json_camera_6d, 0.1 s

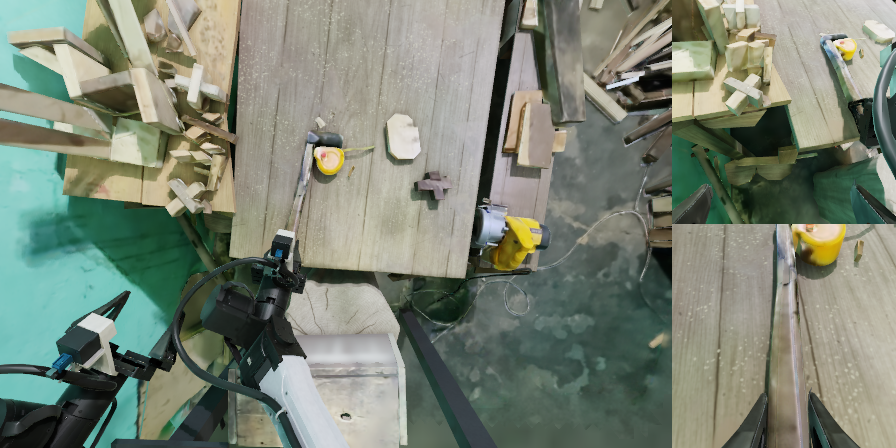R -98 42 587, 14 -75 65, 97 22 4, 26. L -297 137 454, 30 -77 57, 94 35 -3, 92. Camera 500, -4 5 -100
{"right": {"position": [-0.098, 0.042, 0.587], "rotation": [0.176, -0.623, -0.762, 0.974, 0.221, 0.044], "gripper": 0.026}, "left": {"position": [-0.297, 0.137, 0.454], "rotation": [0.178, -0.539, -0.823, 0.937, 0.348, -0.025], "gripper": 0.092}}

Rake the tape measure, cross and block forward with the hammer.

{"right": {"position": [-0.096, 0.032, 0.570], "rotation": [0.167, -0.599, -0.783, 0.973, 0.230, 0.032], "gripper": 0.000}, "left": {"position": [-0.297, 0.137, 0.454], "rotation": [0.177, -0.542, -0.822, 0.938, 0.347, -0.026], "gripper": 0.092}}
